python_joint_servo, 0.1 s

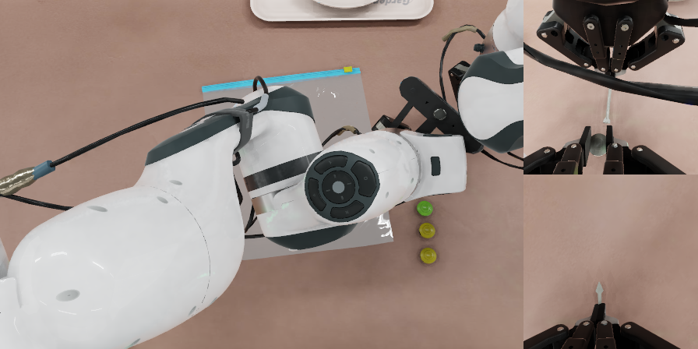R joints 66 16 -31 -143 21 156 68, 398 -280 45, 0 0 -100, -78 -63 0, 2. L joints -91 56 26 -94 -5 180 -29, 351 -212 50, 46 -45 -77, -72 -70 -1, 20. Camera -1 0 865, 35 3 -94, 3 -100 -2
right.servo_j([1.145, 0.277, -0.540, -2.500, 0.373, 2.721, 1.183])
right.gripper.move(0.002)
left.servo_j([-1.582, 0.977, 0.455, -1.645, -0.096, 3.146, -0.508])
left.gripper.move(0.020)

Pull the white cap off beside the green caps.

right.gripper.move(0.000)
left.servo_j([-1.733, 1.072, 0.605, -1.614, -0.186, 3.094, -0.690])
left.gripper.move(0.000)
